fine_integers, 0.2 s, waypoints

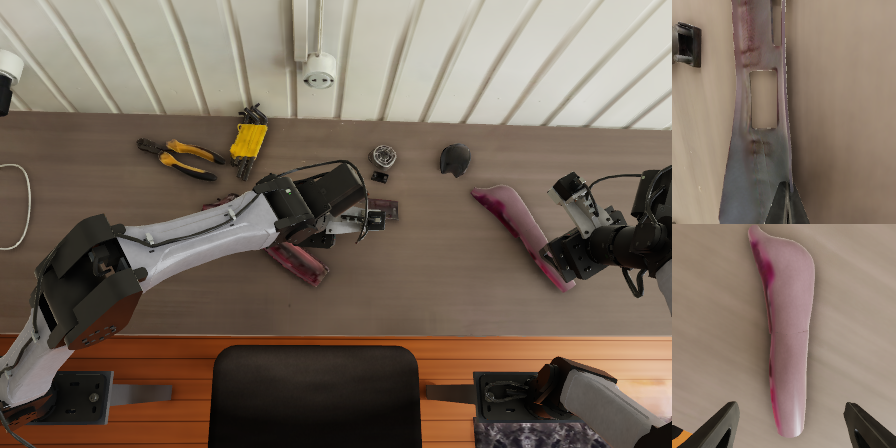R 240 -433 95, 30 13 -94, 50 -86 5, 75. L 304 -41 22, 33 -22 -92, -94 4 -34, 1. Camera 18 -13 865, 31 -6 -95, 0 -100 6
24000,-43334,9499,-29496,-8036,-5114,7485,30426,-4074,2180,-20261,21943,-5944,54

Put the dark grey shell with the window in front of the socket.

23999,-43341,9498,-29505,-8040,-5109,7434,30038,-3902,2222,-20271,22351,-5555,0
